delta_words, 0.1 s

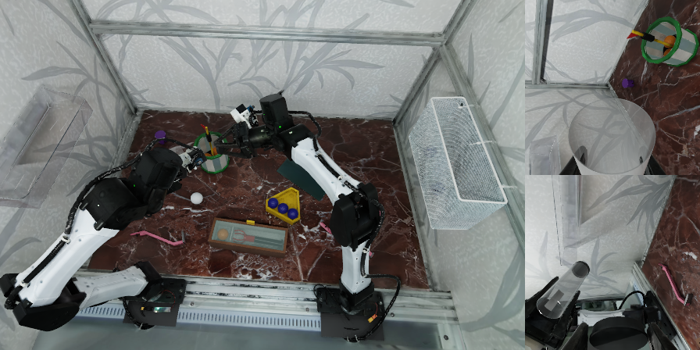R -113 665 490, -96 25 -11, 24 96 16, 44. L -246 613 413, -12 50 86, 38 82 -42, 41. Camera 972, 0 86 51, 100 0 0

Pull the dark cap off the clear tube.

R left 34 up 23 away 1 tipaway 2 ccw 1 tipleft 5 close 44 L left 18 up 31 away 16 tipaway 5 ccw 5 tipright 7 close 41
